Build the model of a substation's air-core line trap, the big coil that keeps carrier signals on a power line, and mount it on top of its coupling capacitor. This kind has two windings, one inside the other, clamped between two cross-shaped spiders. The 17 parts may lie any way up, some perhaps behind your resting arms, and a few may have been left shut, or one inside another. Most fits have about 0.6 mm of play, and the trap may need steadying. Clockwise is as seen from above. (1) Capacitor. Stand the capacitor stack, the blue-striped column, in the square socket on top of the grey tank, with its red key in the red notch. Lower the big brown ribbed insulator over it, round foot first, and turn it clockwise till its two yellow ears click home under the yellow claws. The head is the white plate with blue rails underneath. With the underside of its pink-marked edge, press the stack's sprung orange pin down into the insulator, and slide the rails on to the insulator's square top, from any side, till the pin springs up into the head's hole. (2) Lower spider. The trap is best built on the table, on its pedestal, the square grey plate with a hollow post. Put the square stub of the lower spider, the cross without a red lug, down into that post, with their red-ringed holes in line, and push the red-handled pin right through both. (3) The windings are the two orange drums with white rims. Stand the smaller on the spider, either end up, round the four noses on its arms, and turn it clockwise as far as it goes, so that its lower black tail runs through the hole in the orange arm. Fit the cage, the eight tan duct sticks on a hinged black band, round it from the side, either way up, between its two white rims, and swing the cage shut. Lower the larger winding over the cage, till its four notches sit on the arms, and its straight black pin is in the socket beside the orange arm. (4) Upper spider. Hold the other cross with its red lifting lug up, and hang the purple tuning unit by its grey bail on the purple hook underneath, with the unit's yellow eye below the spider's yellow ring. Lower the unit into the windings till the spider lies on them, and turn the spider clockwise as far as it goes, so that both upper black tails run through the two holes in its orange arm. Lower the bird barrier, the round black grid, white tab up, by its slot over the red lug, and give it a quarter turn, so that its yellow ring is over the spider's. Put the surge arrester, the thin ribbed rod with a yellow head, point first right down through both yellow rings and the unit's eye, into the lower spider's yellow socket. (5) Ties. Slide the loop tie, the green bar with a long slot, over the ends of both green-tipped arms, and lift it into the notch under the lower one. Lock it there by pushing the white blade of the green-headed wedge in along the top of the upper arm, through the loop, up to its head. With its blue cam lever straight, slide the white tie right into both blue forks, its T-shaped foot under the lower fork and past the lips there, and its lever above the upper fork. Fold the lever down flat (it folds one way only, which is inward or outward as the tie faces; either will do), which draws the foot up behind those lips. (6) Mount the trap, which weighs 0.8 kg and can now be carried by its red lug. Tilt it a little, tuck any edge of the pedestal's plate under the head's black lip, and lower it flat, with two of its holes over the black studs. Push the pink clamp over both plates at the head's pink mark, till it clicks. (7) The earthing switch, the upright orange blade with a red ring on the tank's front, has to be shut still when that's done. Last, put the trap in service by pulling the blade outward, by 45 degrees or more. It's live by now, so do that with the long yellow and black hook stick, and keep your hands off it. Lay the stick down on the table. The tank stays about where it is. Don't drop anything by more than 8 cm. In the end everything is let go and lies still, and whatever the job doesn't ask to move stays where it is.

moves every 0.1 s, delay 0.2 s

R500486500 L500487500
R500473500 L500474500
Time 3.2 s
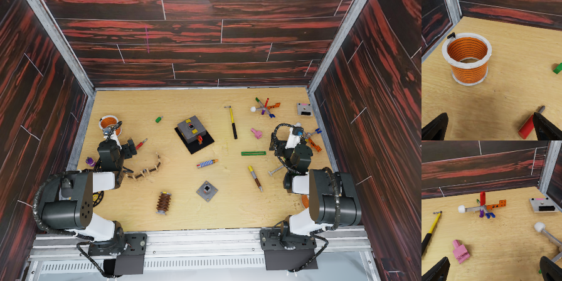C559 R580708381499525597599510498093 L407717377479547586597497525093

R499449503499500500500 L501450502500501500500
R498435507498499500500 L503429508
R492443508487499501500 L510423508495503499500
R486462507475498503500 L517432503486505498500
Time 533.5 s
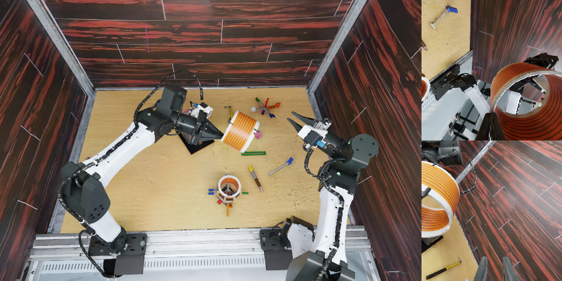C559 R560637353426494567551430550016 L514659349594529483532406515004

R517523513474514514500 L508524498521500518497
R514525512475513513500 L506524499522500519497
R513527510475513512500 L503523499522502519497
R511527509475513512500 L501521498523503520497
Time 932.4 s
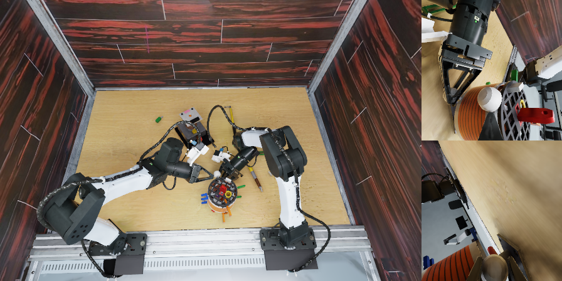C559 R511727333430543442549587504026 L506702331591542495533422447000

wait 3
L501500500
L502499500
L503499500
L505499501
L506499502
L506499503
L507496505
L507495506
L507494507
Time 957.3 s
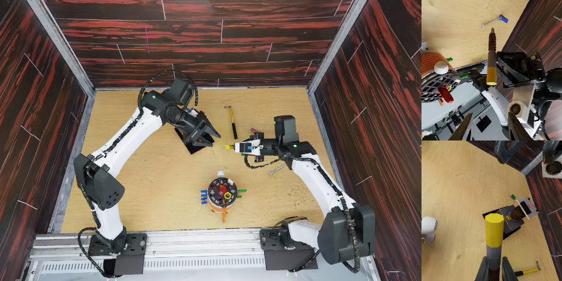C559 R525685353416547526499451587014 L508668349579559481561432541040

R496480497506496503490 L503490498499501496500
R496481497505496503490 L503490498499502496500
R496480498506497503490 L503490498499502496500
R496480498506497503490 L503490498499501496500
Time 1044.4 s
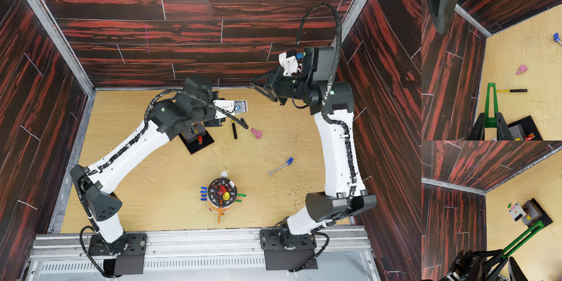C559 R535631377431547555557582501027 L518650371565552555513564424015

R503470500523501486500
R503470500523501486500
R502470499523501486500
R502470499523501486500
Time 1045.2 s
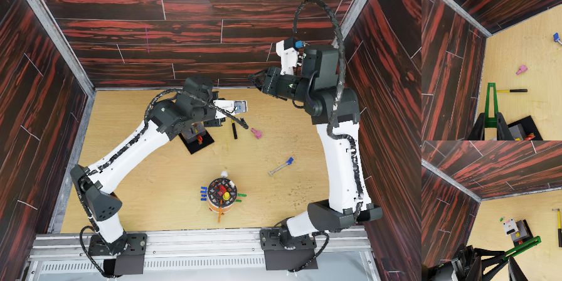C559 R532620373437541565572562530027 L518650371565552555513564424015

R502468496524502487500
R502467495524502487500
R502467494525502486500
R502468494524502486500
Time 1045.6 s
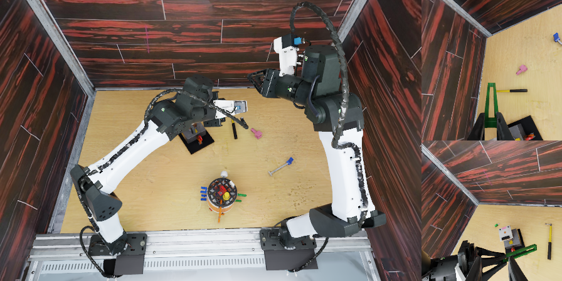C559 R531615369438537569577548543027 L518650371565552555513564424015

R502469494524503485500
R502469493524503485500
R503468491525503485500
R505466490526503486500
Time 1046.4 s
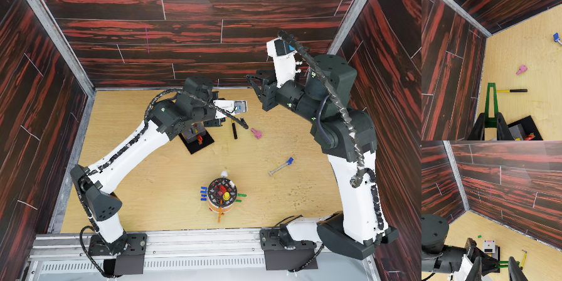C559 R527603358440523577579505560027 L518650371565552555513564424015

R501485493520504484500
R500487491520503484500
R498490491519503484500
R498494493517503486500
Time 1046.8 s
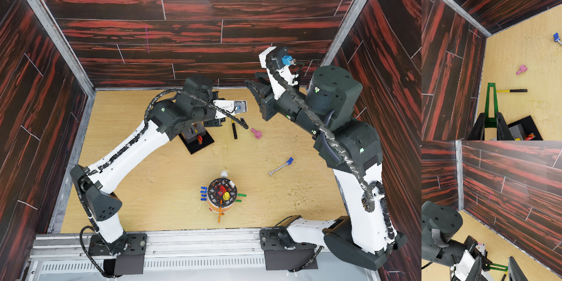C559 R525600351440518578576482563027 L518650371565552555513564424015

R499494497514503489500
R501495501512504491500
R501494503510504493500
R500495503508504495500
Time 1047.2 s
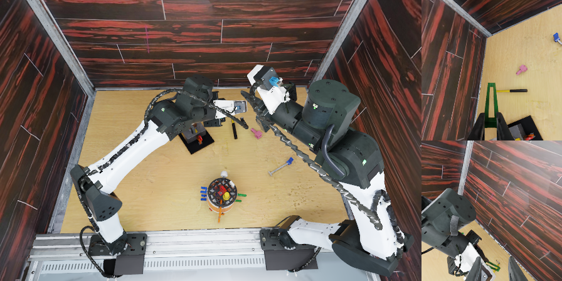C559 R523601346438517577568463563027 L518650371565552555513564424015

R500495503508504496500
R500495503507504497500
R500495503507504497500
R501492504507504499500
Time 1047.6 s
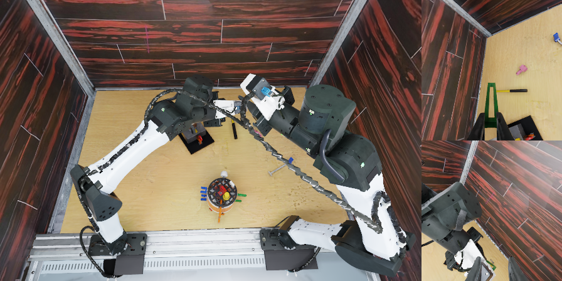C559 R521603344438519576563454562027 L518650371565552555513564424015

R502491505506505500500
R504489507505505502500
R504488507504506503500
R504489507504506503500
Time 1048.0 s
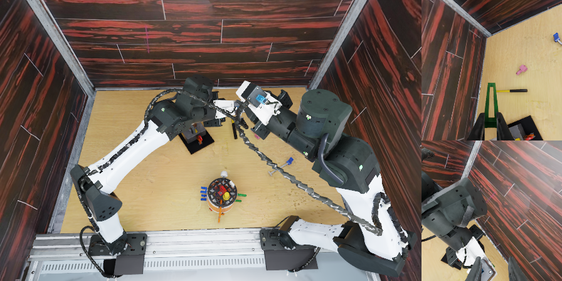C559 R521604343438519576560449562027 L518650371565552555513564424015

R504489508504506503500
R504489507503505503500
R504489507503505503500
R504489507503505503500
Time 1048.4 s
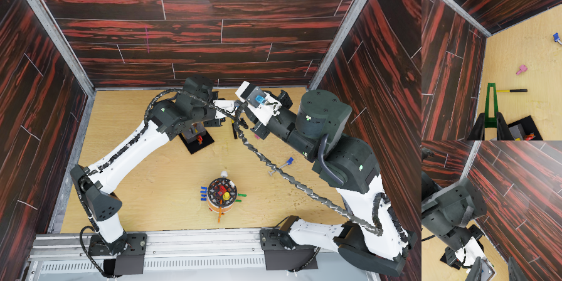C559 R521604343438519576560449561027 L518650371565552555513564424015

R504489507503505503500
R504489507503505503500
R504489507503505503500
R503489506503504503500
R502491505503503503500
R501494504502502502500
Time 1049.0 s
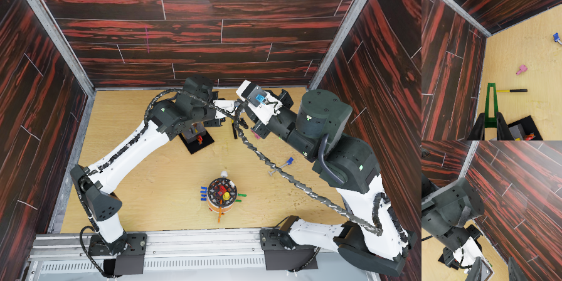C559 R521604344440518578562448560027 L518650371565552555513564424015

R500497503
R499498502
R499499502
R499499502
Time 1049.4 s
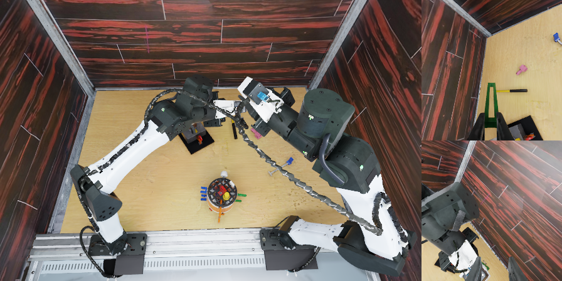C559 R522602344441515579563448558027 L518650371565552555513564424015

R499499502
R499499502
R499499502
R499499502
R499499502
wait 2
R495505495503498495500
R491511488505496490500
R487519482507494485500
R488523481509494482500
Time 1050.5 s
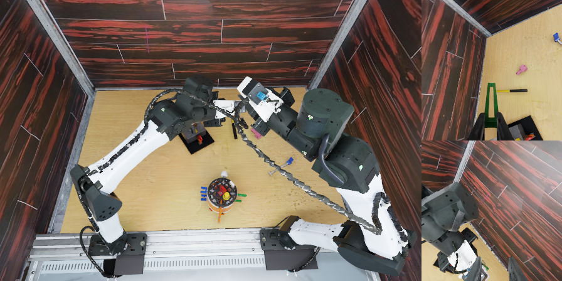C559 R521602344440515579562446557027 L518650371565552555513564424015

R490526482509494481500
R490527484508495481500
R489530486507495481500
R488533487506495481500
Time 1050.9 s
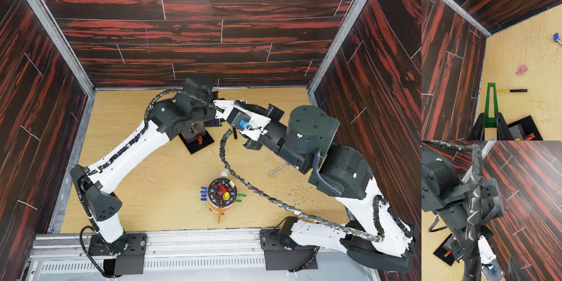C559 R516609337436520574546433558027 L518650371565552555513564424015

R488536487505495481500
R489536487504494481500
R490538485504494481500
R490541485503493480500
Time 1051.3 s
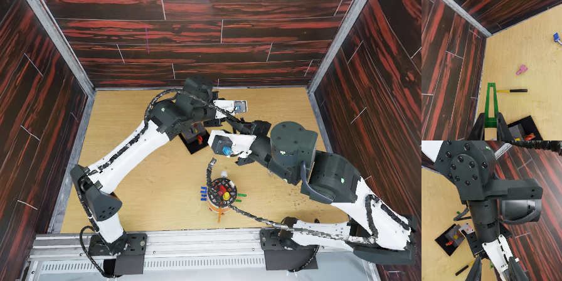C559 R510619331434528570528423557027 L518650371565552555513564424015

R491546483502493479500
R492547483502493478500
R496539488501495482500
R498540487501495481500
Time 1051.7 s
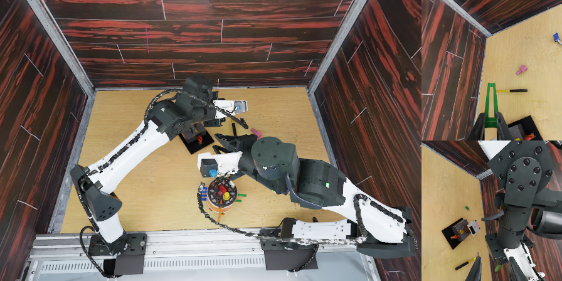C559 R505629326433536565510417556027 L518650371565552555513564424015

R498543486501495480500
R498540487501496482500
R499544487501495479500
R500546486502494478500
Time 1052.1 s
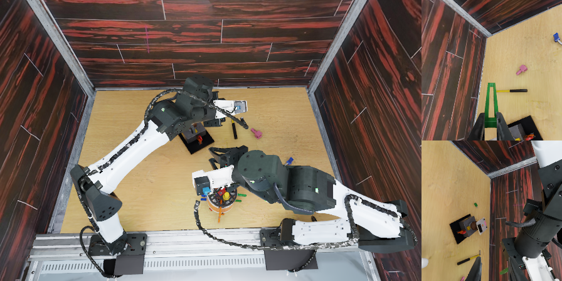C559 R502638321434544561494416554027 L518650371565552555513564424015

R502539488502495481500
R504543487502495480500
R505544485503494478500
R506549481504492476500
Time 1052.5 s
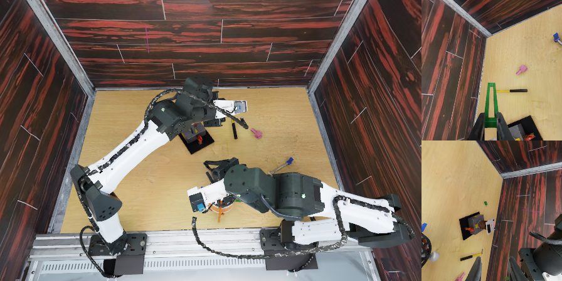C559 R500647316437551558479417551027 L518650371565552555513564424015

R508552480505491474500
R511551482507491474500 L509504493496501501490
R513548483508491474500 L517508486493502502490
R515543486508492475500 L524517480489502503490
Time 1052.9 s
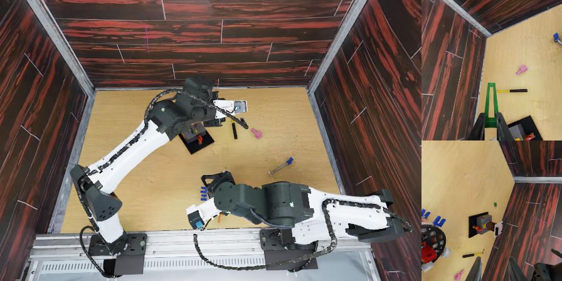C559 R499658309441559554461420545027 L518650371565552555513564424015

R516538489508493477500 L529531475486502505490
R517535491507494479500 L528544475483502507490
R518533492507494479500 L524548475483501508490
R519533492508494479500 L522545475484500508490
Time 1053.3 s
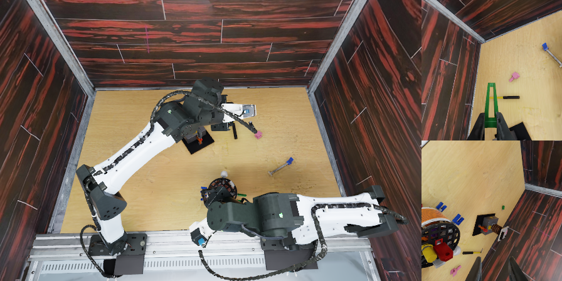C559 R500668304446565553444425535027 L526650364568555549509559420015

R519533493508493479500 L521542473485500508490
R519527496507495482500 L515532481488499506490
R520525497508496483500 L513533480488499507490
R520525496508495482500 L512535479488498508490
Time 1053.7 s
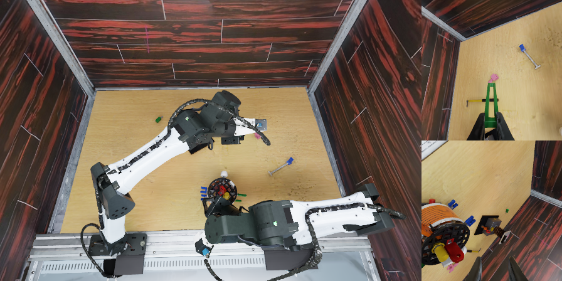C559 R501675300449569552433431527027 L533661356566564539504549413015

R521529495509494480500 L515539474487499509490
R520525499508495482500 L513535478489499509490
R521524500509495482500 L510537477489499510490
R523524499509494482500 L508537476489498510490
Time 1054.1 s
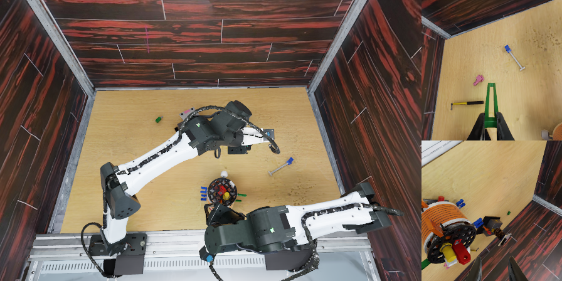C559 R502679297452570552426435520027 L539668349564570532500541409015

R524526497510493481500 L509540471488498511490
R523523500509495482500 L507535476490499510490
R523521501510495482500 L505537475490499511490
R523521501511495482500 L503538475490498512490
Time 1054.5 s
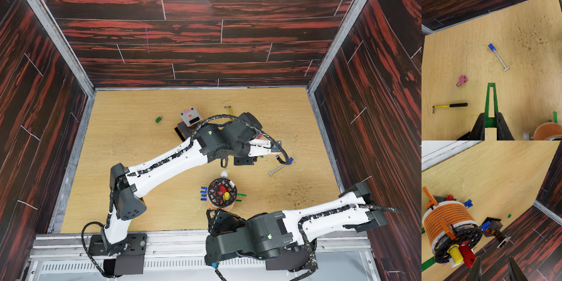C559 R504683294454572553420441511027 L543675341560576525497533406015

R525524500512493480500 L504541469489498514490
R524521503510495482500 L502536475491498512490
R524519505511495482500 L499538473490498514490
R524518504511494482500 L495539472490498516490
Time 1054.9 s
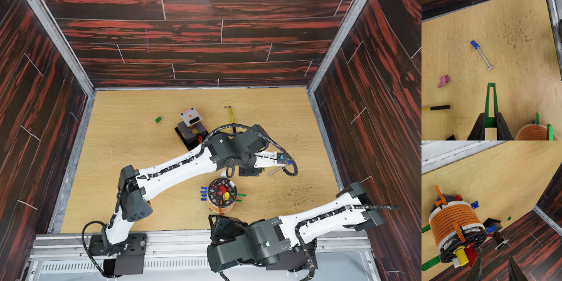C559 R506687292456572554416447503027 L546683333555582518494525403015

R526520503513492481500 L495544468489498518490
R524517505511494483500 L494539473491498516490
R525516506513494482500 L488539472491498518490
R525515506513493482500 L485535474492498519490
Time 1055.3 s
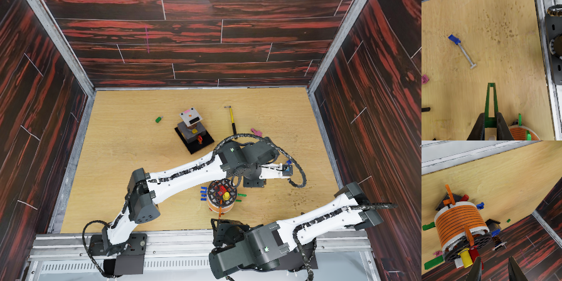C559 R508691290458572555412453495027 L548690325548587511492517402015

R525516506514493481500 L484532477493498519490
R527517507515492480500 L480529480493498519490
R527517507516491479500 L473526486494498519490
R528517507517490478500 L470521494495497516490
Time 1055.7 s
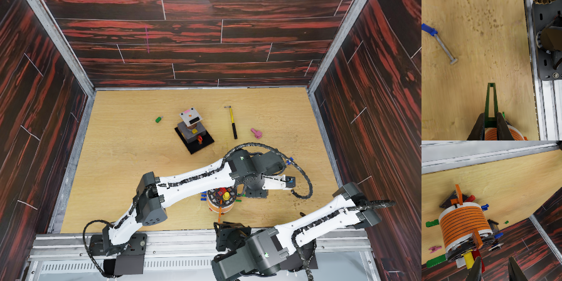C559 R510694289459572556410459487027 L548696317539592505490510401015

R527515509517490479500 L471518498496497513490
R525512510516492481500 L473516500497498511490
R525510511517492481500 L477512499498498509490
R524509511517491481500 L482502500499498506490
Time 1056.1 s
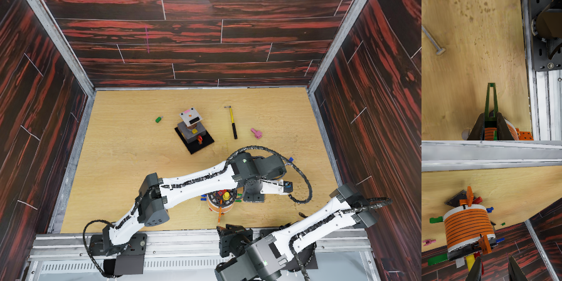C559 R513697287461571558408469475027 L544700315530595502490506401015

R524508512517492481500 L486497500499498504490
R524507513517492481500 L487496500499498504490
R523506512517492482500 L487497500499498504490
R522506513516492482500 L487498500499498504490
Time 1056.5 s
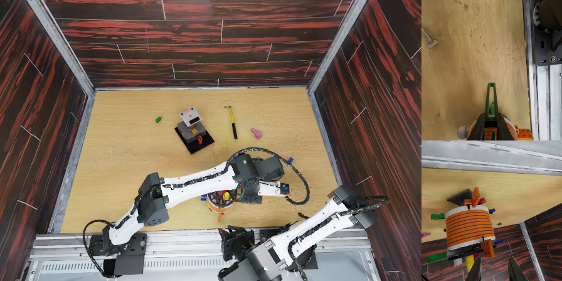C559 R514699286461569561408477467027 L542703314528596501490504401015

R522505513516493483500 L487498500499498504490
R520503514514495485500 L487498500499498504490
R520503514513496486500 L487498500499498504490
R519502515512498487500 L487498500499498504490
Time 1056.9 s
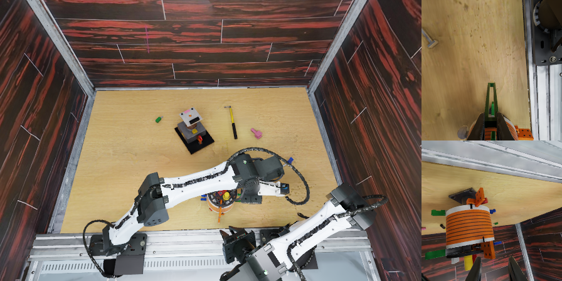C559 R515701286461568562410484460027 L542703314528596501490504401015

R519502515511498487500 L487499500499499504490
R519502515511498487500 L489501500499499504490
R519502515511498488500 L492502500499500503490
R519502515511499488500 L495503499
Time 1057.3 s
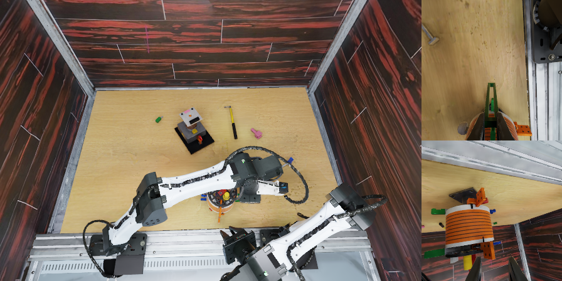C559 R515701286461567562410486459027 L540701315527596501491504400015

R519502515511499488500 L496503499
R519501514511499488500 L496503499
R519501514510499488500 L496503499
R519501514510499488500 L496502499
R518501514510499489500 L497502499
